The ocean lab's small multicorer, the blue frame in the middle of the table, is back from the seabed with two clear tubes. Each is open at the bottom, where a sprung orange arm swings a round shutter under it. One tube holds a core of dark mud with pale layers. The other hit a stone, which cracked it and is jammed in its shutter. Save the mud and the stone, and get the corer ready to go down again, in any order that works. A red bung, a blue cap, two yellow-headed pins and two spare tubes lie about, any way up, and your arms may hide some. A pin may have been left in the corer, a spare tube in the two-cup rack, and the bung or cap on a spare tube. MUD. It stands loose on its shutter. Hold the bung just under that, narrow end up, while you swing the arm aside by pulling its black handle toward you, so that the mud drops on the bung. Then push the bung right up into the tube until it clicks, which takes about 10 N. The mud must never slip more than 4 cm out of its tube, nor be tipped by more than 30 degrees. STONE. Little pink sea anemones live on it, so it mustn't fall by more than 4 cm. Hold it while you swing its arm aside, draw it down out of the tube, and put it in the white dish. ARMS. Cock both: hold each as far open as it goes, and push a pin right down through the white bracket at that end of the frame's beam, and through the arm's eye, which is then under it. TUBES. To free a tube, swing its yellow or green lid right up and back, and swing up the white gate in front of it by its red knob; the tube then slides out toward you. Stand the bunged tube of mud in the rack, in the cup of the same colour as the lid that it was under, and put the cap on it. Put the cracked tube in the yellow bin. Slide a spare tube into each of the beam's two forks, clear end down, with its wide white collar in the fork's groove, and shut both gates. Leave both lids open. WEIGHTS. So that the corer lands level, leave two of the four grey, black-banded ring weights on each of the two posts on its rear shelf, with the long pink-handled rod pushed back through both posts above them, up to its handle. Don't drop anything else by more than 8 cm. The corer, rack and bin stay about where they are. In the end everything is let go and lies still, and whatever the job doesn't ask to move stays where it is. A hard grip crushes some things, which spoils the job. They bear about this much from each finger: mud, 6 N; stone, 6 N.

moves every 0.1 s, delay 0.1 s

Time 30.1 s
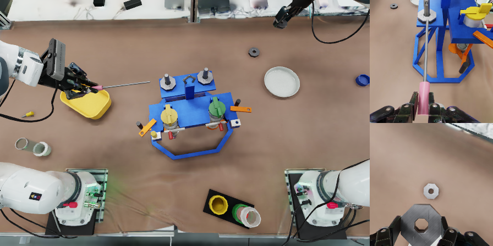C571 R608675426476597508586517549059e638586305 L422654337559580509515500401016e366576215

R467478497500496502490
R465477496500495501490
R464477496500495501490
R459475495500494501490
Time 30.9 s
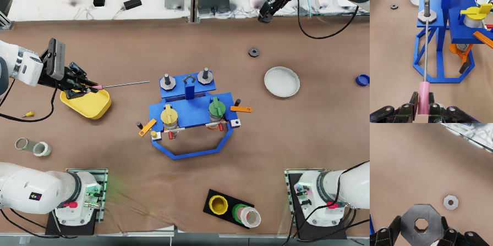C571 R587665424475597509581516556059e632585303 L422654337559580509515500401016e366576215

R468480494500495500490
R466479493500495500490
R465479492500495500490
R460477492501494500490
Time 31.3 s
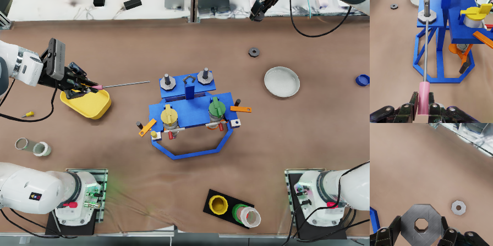C571 R576660422476597509579514560059e629585303 L422654337559580509515500401016e366576215

R467482494500495501490
R465482493501494500490
R464482492501494500490
R459481490501493500490
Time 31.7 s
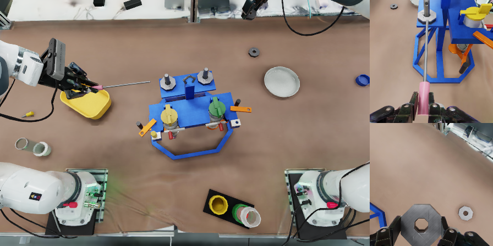C571 R566656420477597510576512564059e626585302 L422654337559580509515500401016e366576215

R467484493500495500490
R465484492500494500490
R464485492500494499490
R459484490501493499490
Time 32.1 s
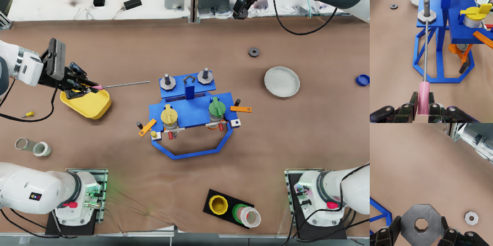C571 R556651416478597511572509568059e623585301 L422654337559580509515500401016e366576215

R465488494500494500490
R463489493500494500490
R463489492500493500490
R458488489501492499490
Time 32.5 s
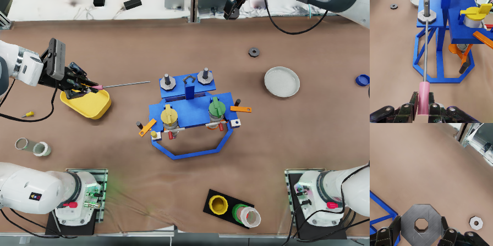C571 R546648411479597511568507573059e620586300 L422654337559580509515500401016e366576215

R466490492500494500490
R464490490500494500490
R463489488500493500490
R459488485500491499490
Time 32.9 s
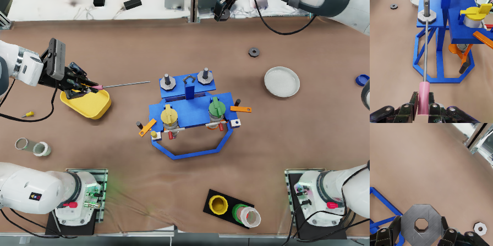C571 R536645407480597512564504577059e616587300 L422654337559580509515500401016e366576215

R467491489500493499490
R465491487500493499490
R464492485500492500490
R461491481500491499490
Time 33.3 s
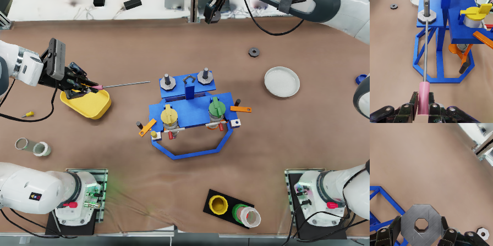C571 R526642401481598512558501581059e611589299 L422654337559580509515500401016e366576215

R468493486500492500490
R468493483500492500490
R467494481499491499490
R465494476499490499490
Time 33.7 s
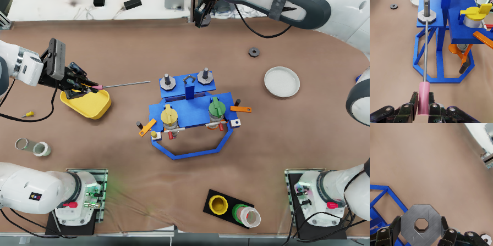C571 R517640395482598512552499585059e607591298 L422654337559580509515500401016e366576215

R470495482499491499490
R470496480499490500490
R470496477499489500490
R468496473499487499490
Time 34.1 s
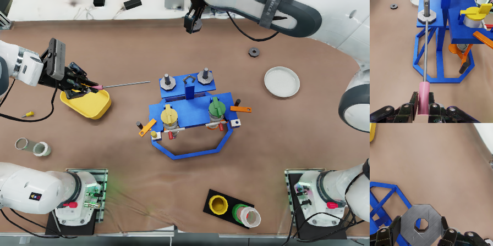C571 R508638387483598511546498589059e603592297 L422654337559580509515500401016e366576215

R475497479499489499490
R475497476499488500490
R475499473499487500490
R473499468499485500490
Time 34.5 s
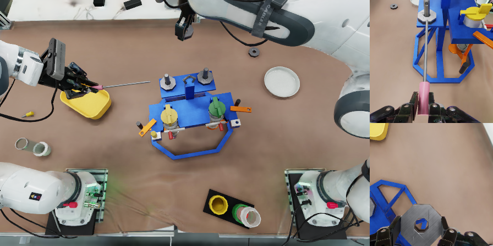C571 R500637379484598510539497592059e600593295 L422654337559580509515500401016e366576215

R480500475499487499490
R481501471498486499490
R482501468498485499490
R483501468498485499490
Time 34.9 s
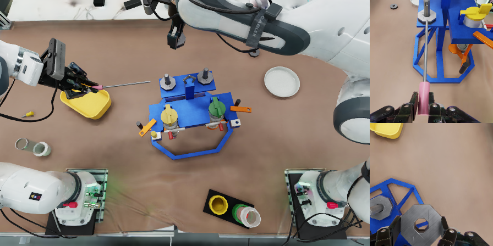C571 R493637369484598509529497596059e598593293 L422654337559580509515500401016e366576215

R484503463498485499490
R485504459498484499490
R489504458497484499490
R492503460498484500490
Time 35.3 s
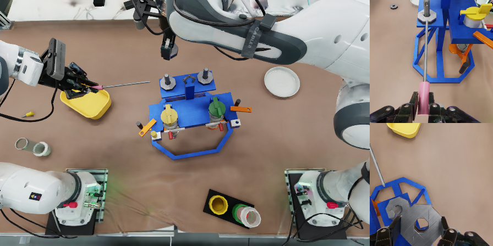C571 R487639358484599505518498598059e597592290 L422654337559580509515500401016e366576215

R495502465498486501490
R497502469498487501490
R500501478498490501490
R501504483498492501490
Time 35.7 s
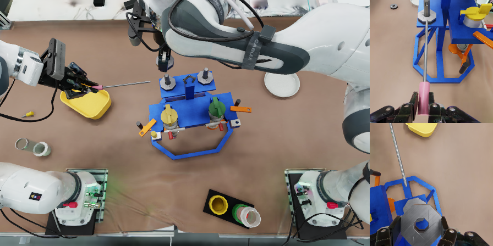C571 R485640349484599503509498600059e598589288 L422654337559580509515500401016e366576215

R500507486498493502490
R500506490498493502490
R501507491497494502490
R501507493497495502490
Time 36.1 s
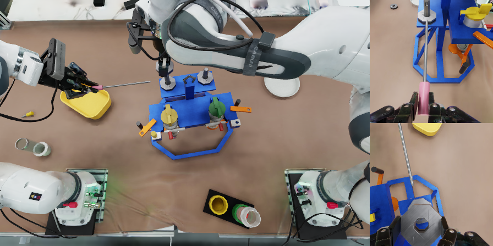C571 R484643347485599503506497600059e598588287 L422654337559580509515500401016e366576215

R501505494497495502490
R501505495497496502490
R502505495497496502490
R502505496497496502490
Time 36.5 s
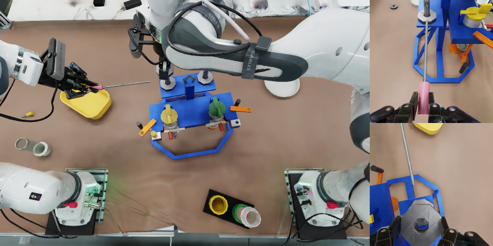C571 R484646347485599503506498600059e599588286 L422654337560580509515500401016e366576215

R502505496497496502490
R502502496497496502490
R502499496497496502490
R502497496497496502490
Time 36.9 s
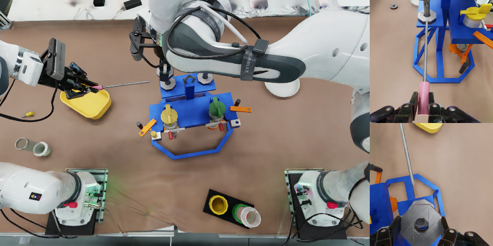C571 R484648347485599503506498600059e599588287 L422654337560580509515500401016e366576215

R502496497497496503490
R502496497497496503490
R502496496497496503490
R501496495497496502490
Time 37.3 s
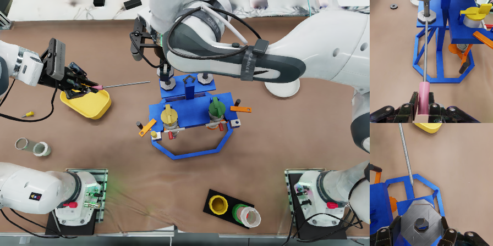C571 R485648347485599503506497600059e599587287 L422654337560580509515500401016e366576215

R501496495497496502490
R500496495497496502490
R500496495497496502490
R500496495497496502490
R500496495497496502490
R500496495497496502490
R500496495497496502490
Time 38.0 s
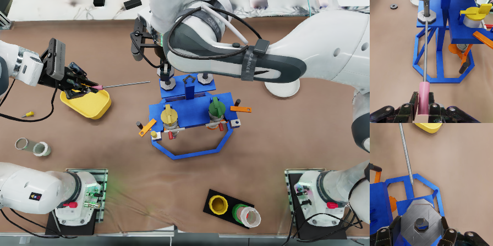C571 R485648347485599503504497600059e599587286 L422654337560580509515500401016e366576215

R501497495497497502490
R501498497497499501490
R501500497
R500500497
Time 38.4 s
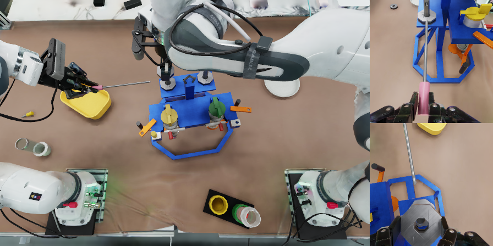C571 R485647347483599502502498600059e600587287 L422654337560580509515500401016e366576215

R500500497
R500500497
R500503496
R500505496
R501508496
R500509497
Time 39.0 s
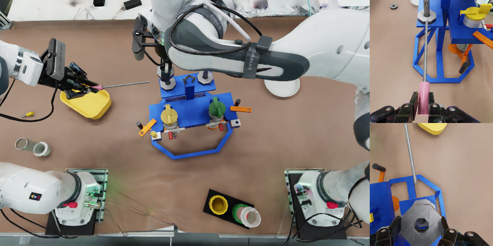C571 R485648346484599501502499600059e600587287 L422654337560580509515500401016e366576215

R500507498
R499504499
hold
hold
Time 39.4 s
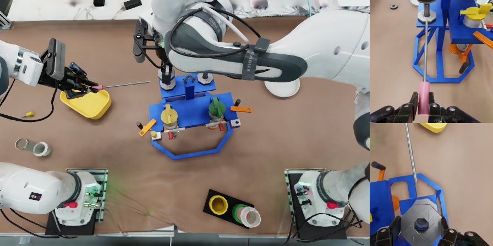C571 R485650346484599501502500600059e600587287 L422654337560580509515500401016e366576215

hold
hold
hold
hold
R500503499
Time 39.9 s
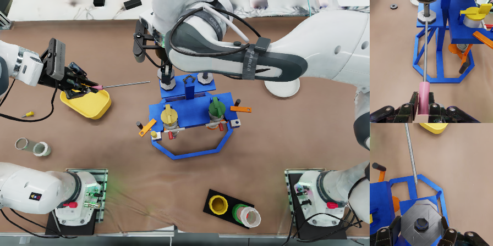C571 R485649346483599500502500600059e600587287 L422654337560580509515500401016e366576215

R499506499
R499514499
R500519499
R500517500
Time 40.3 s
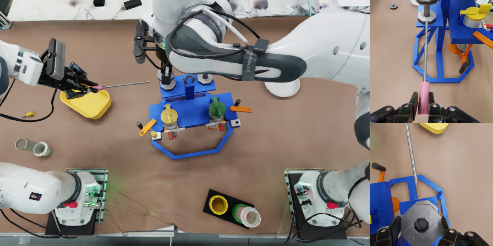C571 R485652346483599500502500600059e600587287 L422654337560580509515500401016e366576215

R499518499
R499515499
R499513500
R499510500
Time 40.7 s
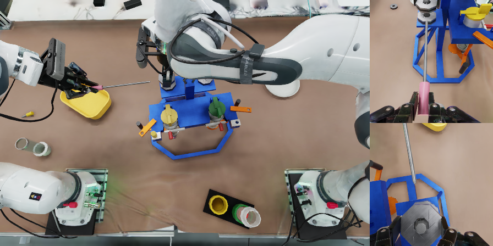C571 R485657346483599500502501600059e601587287 L422654337560580509515500401016e366576215

R499510500
R499509500
R499510500
R499511500
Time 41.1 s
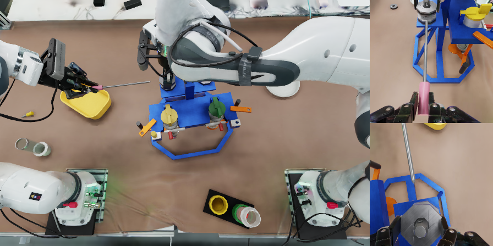C571 R485659346483599500502501600059e601587287 L422654337560580509515500401016e366576215

R499509500
R499506500
R499503500
R499502500
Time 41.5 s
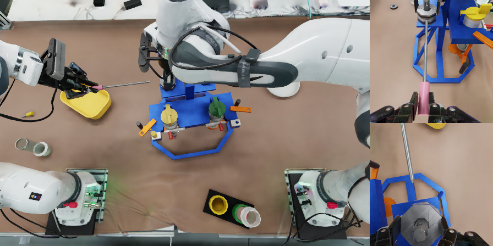C571 R485661346483598500502501600059e601587287 L422654337560580509515500401016e366576215

R499502500
R499502500
R499502500
R499502500
R499502500
R499502500
R499502500
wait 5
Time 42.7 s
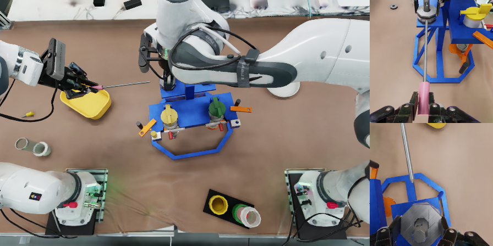C571 R485662346483599500502501600059e601587288 L422654337560580509515500401016e366576215

hold
hold
R499498500501500500515
R499498500501500500515
R499498500501500500515
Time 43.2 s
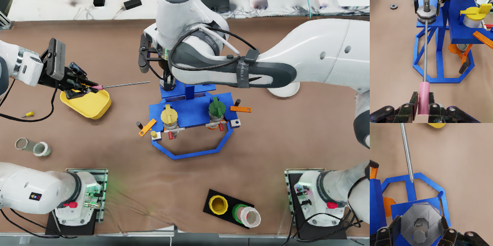C571 R485662346483599500502501600062e601587287 L422654337560580509515500401016e366576215

R499498500500500500512
R501500502
R503501504
R503501504
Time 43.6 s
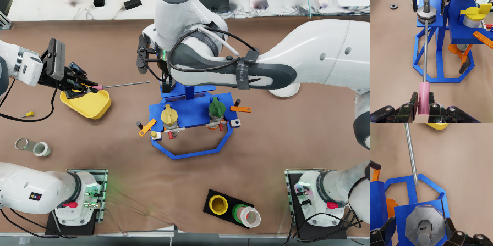C571 R484661344483598500502500600074e600587287 L422654337560580509515500401016e366576215

R503502504
R503502504
R503502504
R503502504
R503487504
R503471504
R502460504
R501455503
R500458501
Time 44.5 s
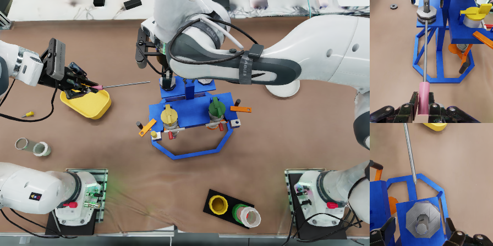C571 R485652346483599500502500600074e600587287 L422654337560580509515500401016e366576215

R499462500
R498470507500503502500
R498476514500506503500
R498485523499510504500
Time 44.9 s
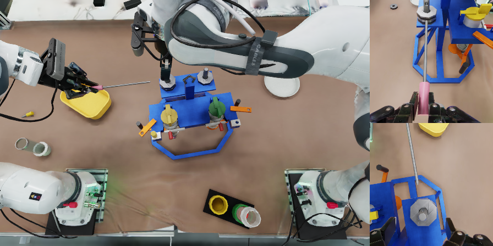C571 R485641347482598501503500600074e600587287 L422654337560580509515500401016e366576215

R499491530498513504500
R502496538497516505500
R505499543497518506500
R509502545497518506511
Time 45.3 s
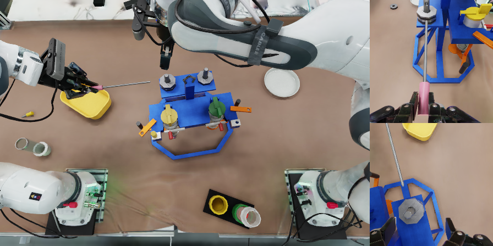C571 R487638357480598504515499599074e600588289 L422654337560580509515500401016e366576215

R511504545497517507511
R510504538497515507510
R512507536498514507500
R516509535498513507500
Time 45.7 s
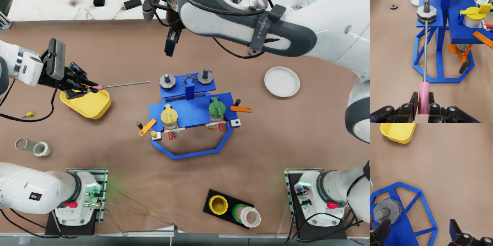C571 R492639370477597507529500596084e602590293 L422654337560580509515500401016e366576215

R519512534498513507500
R524516532498512506500
R528517531498511505500
R531517529499510505500
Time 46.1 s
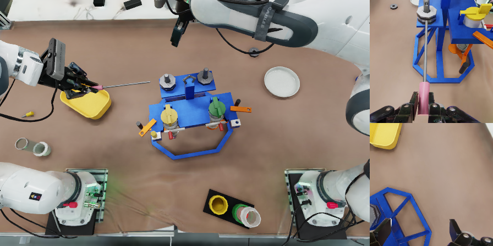C571 R498643382473596509538502592084e605590295 L422654337560580509515500401016e366576215

R524511517499508504500
R527511515499507503500
R529512514499506503500
R534515518499506503500
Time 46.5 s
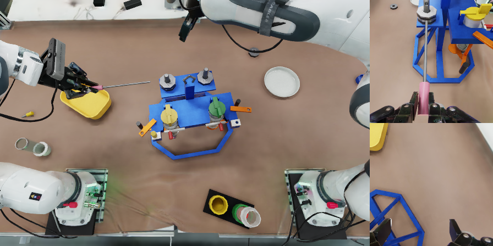C571 R505647390472595511544502590084e608589297 L422654337560580509515500401016e366576215

R528512513499505503500
R530514513499504503500
R531515514500503503500
R535517517500503503500
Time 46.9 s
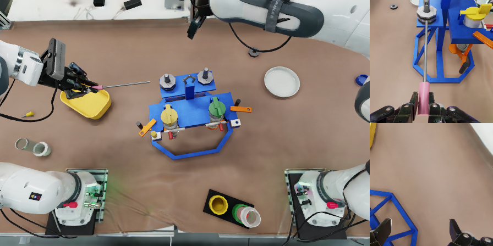C571 R513652396472595513548503588084e612588298 L422654337560580509515500401016e366576215

R539520518500502503500
R541521518500502503500
R541521517500502503500
R541522515
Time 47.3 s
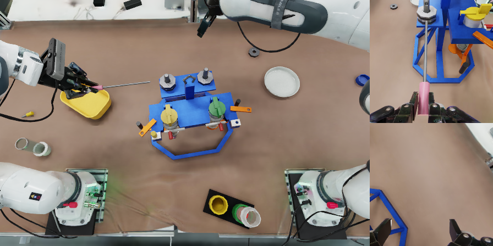C571 R524659404471595514550503587084e615587300 L422654337560580509515500401016e366576215

R540522514
R540522513
R529514507
R529515507501500502500
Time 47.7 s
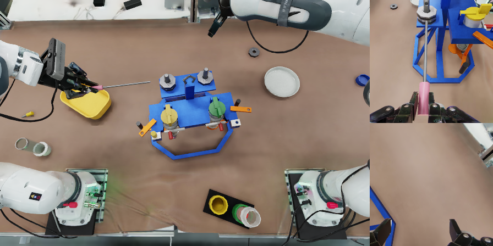C571 R536666410471595514550503586084e619587301 L422654337560580509515500401016e366576215

R530516508
R535521510
R530516507
R531518508500499502500
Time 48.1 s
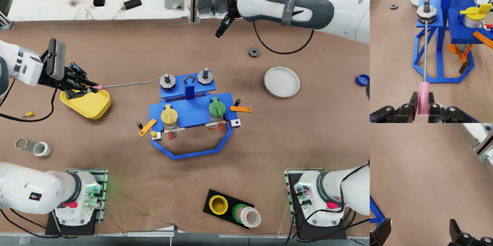C571 R544671414472595514550502587084e621587303 L422654337560580509515500401016e366576215

R532519509
R534523511500498502500
R527519509
R527521510500499502500
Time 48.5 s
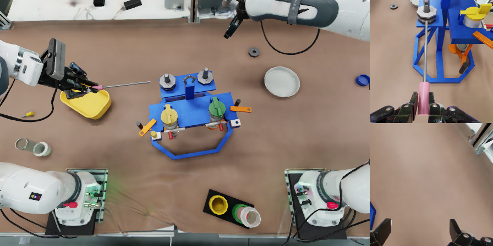C571 R554676417472595513548502588084e624588304 L422654337560580509515500401016e366576215

R528523511501498502500
R532527513501498502500
R525522510
R527523510500498502500
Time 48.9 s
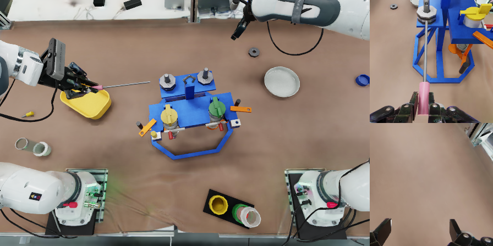C571 R563683421473595513546501589084e627589306 L422654337560580509515500401016e366576215

R528524510500498502500
R532526512500497502500
R525521509500498502500
R526523510500498502500
